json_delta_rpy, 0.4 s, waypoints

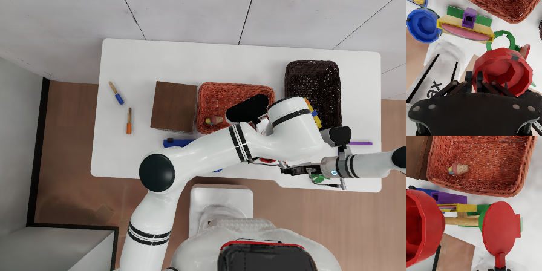R 237 -154 205, -12 49 -86, 20 -84 -50, 16. L 278 -38 296, -15 -8 -99, 48 -88 -1, 6. Camera 275 115 955, 8 1 -100, 5 -100 -1

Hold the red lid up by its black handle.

{"right": {"position": {"x": 4.8, "y": -20.7, "z": 0.8}, "rotation": {"roll": -0.3, "pitch": -0.1, "yaw": -0.3}, "grip": 0.00}, "left": {"position": {"x": 0.2, "y": -0.3, "z": -0.1}, "rotation": {"roll": 0.0, "pitch": 0.0, "yaw": -0.1}, "grip": 0.00}}
